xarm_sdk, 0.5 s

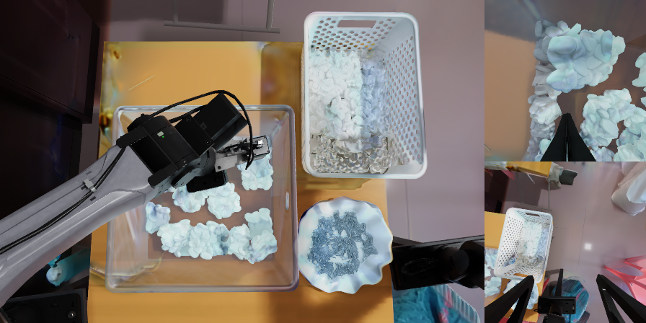R 278 -448 319, 47 1 -88, 1 -100 0, 92. L 248 18 50, 4 -17 -99, -100 -9 -2, 1. Camera 165 -30 651, 13 -1 -99, -13 -99 0
right.set_servo_cartesian([277.7, -447.6, 318.6, 180.0, -28.2, 0.8])
right.set_gripper_position(850)
left.set_servo_cartesian([247.6, 17.8, 49.8, -178.7, -9.7, -85.3])
left.set_gripper_position(12)

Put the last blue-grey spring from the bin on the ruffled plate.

right.set_servo_cartesian([277.6, -447.5, 318.7, 180.0, -28.3, 0.8])
left.set_servo_cartesian([208.6, 2.6, 169.7, -180.0, -20.0, -84.9])
left.set_gripper_position(0)
